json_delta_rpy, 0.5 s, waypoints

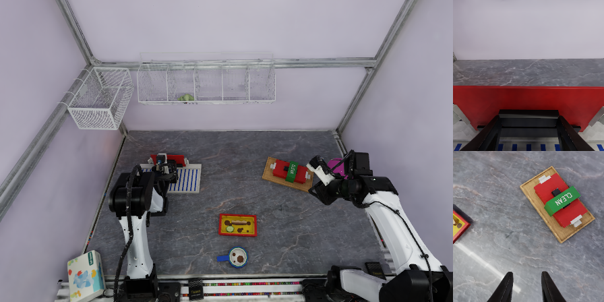R 288 -264 186, 47 32 -82, 57 -82 0, 29. L 502 307 55, 98 -3 -17, -3 -100 -1, 60. Camera -118 63 894, 64 -2 -77, -2 -100 1

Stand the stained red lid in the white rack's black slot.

{"right": {"position": {"x": 0.2, "y": 0.5, "z": -0.8}, "rotation": {"roll": -0.1, "pitch": 0.1, "yaw": -0.4}, "grip": 0.32}, "left": {"position": {"x": 0.1, "y": 0.0, "z": -2.2}, "rotation": {"roll": -0.2, "pitch": 0.8, "yaw": 0.2}, "grip": 0.79}}
